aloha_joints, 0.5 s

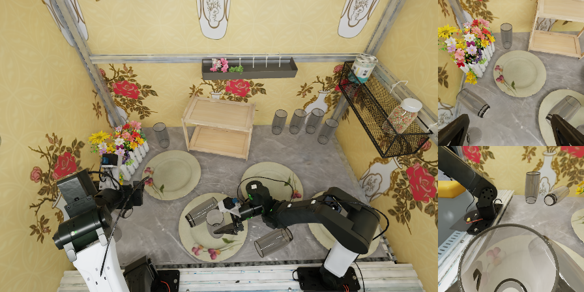R joints 49 100 38 40 -54 -15, 160 79 122, -25 94 -22, 97 24 -6, 64. L joints 28 46 74 -70 25 19, 205 336 321, 79 -3 -61, -4 -100 1, 91. Camera -125 61 887, 64 0 -77, -2 -100 -1
[0.497, 0.806, 1.285, -1.214, 0.432, 0.337, 1.00, 0.855, 1.742, 0.666, 0.691, -0.950, -0.265, 0.71]

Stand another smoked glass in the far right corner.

[0.497, 0.806, 1.285, -1.214, 0.432, 0.337, 1.00, 0.846, 1.720, 0.674, 0.713, -0.965, -0.257, 0.26]
